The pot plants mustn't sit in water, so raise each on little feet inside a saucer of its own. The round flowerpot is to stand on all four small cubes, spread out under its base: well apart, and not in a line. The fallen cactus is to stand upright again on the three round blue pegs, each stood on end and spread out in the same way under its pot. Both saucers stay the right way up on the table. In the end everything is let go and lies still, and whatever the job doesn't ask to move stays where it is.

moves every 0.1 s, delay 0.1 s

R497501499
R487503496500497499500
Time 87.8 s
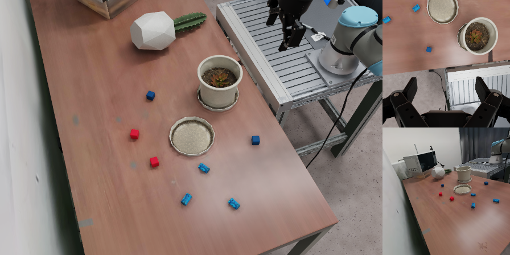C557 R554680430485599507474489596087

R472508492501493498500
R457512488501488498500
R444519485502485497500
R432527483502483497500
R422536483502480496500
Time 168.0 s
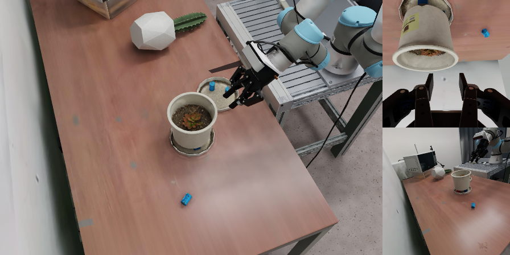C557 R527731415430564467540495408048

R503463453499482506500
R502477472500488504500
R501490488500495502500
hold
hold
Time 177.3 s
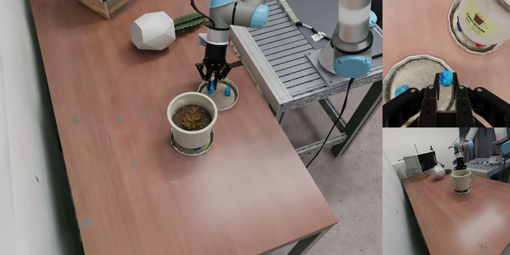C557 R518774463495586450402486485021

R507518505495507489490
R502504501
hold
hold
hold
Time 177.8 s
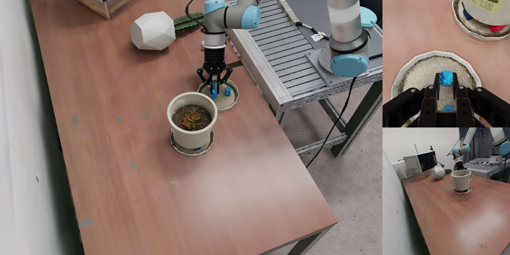C557 R521781465503583444400500495021

R500504499
R500508497
R500511496
R501512496
R501510498
R501509499
R501507499
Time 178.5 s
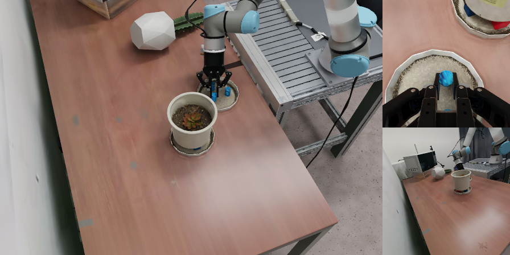C557 R521786464503583444400500495021

R501506499
R501503499500500500514
R501501499500500500514
R501500499500500500514
R501500499500500500510
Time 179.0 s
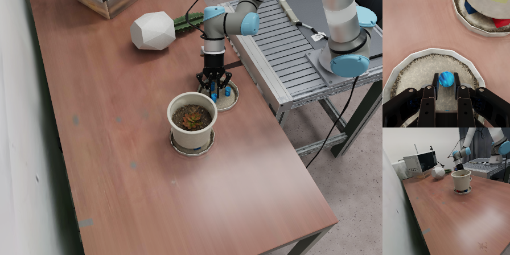C557 R521787464503583444400500495035

hold
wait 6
R499483508
R499465517
R494451525498507501518
R490451527496514502518
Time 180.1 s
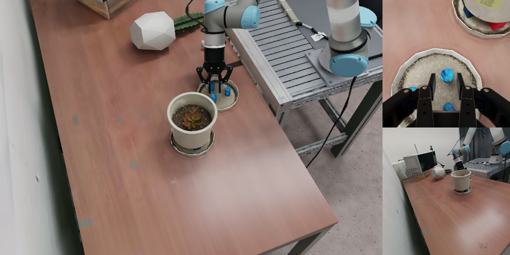C557 R520777468502582443400500497035

R487450527495519503536
R488450527495519503524
R489452526495519503534
R490455525494518502523
R494472515496511501516
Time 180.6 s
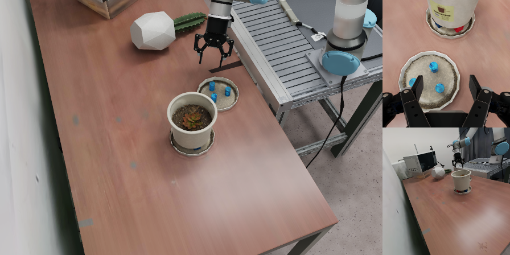C557 R515757479482578440403497524076

R497489506498504500506
hold
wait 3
R488500515500504500500
R460502552497515502500
R430506604493528503500
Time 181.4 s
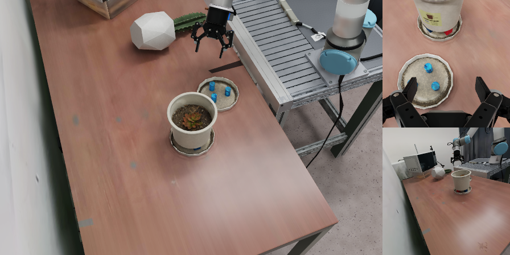C557 R511752485476576439406497533087

R418512648489537505500
R448510605493525503500
R462513608493524504500
R473515606493522504500
R476516612492523504500
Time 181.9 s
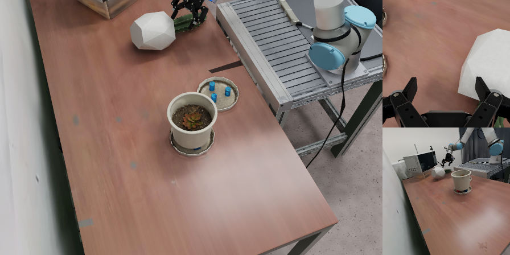C557 R485757535447567448429498570087

R492509551496510502500
R498502513
R500500500
hold
hold
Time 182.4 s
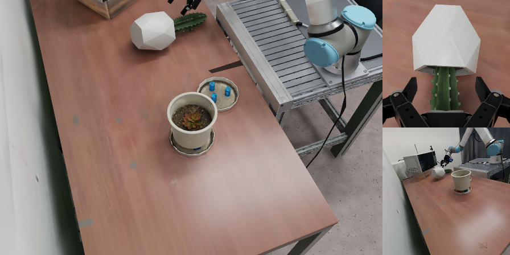C557 R481760556438562453439500580087

hold
R499505499
R498510498
R497514497
R497514497
R497514497
R498514497
